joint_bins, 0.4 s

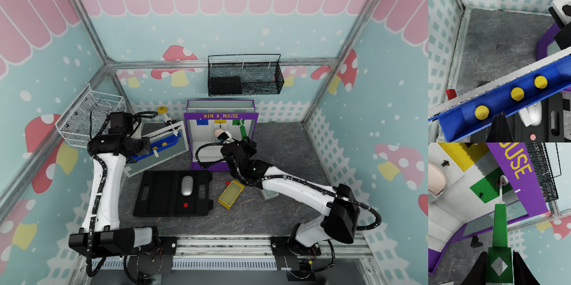R joints 54 87 70 -15 64 -29, 351 -89 289, 94 -25 -23, 6 -56 83, 26. L joints 4 76 92 -71 0 0, 310 331 301, 57 5 -82, 10 -100 0, 0. Camera -126 37 881, 62 1 -78, 0 -100 -1

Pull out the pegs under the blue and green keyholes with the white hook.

132 128 129 116 131 137 36 128 128 128 128 128 128 1
